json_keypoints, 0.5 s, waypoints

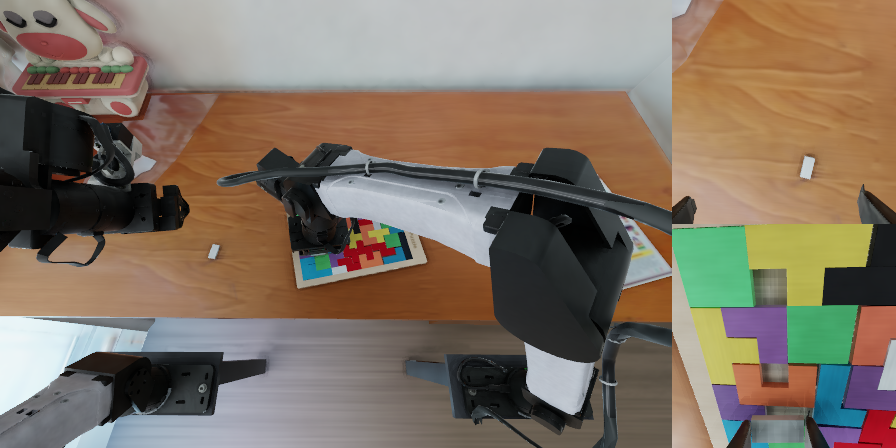R 244 40 27, -2 8 -100, 18 -98 -8, 29. L 261 298 154, 44 4 -89, 8 -100 0, 91. Camera 53 -1 558, 42 1 -91, 1 -100 0
{"right": {"points": [245.9, 30.4, 147.0, 239.6, 63.8, 29.3, 248.4, 15.9, 25.4]}, "left": {"points": [207.8, 293.5, 261.1, 265.8, 242.3, 153.8, 256.6, 353.2, 153.6]}}

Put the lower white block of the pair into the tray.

{"right": {"points": [244.2, 28.4, 142.9, 238.6, 58.0, 24.8, 246.2, 16.2, 21.6]}, "left": {"points": [208.0, 293.7, 261.1, 266.0, 242.2, 153.8, 256.7, 353.6, 153.6]}}
